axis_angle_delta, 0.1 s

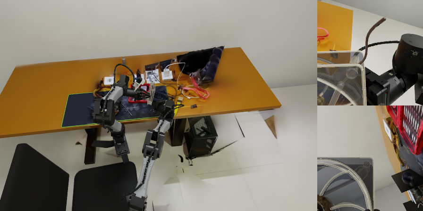R 278 375 140, -36 93 -10, -32 -22 -92, 5. L 249 354 233, 92 -35 -19, -29 -91 29, 20. Camera 24 -494 1152, 21 62 -76, 94 -33 0

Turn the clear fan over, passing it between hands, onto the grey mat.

right position: 0.0 0.1 0.8; rotation: 0.75 -0.61 0.24 1.5; gripper: 0.0
left position: -0.9 0.4 -0.4; rotation: 0.31 0.93 0.20 2.0; gripper: 2.0
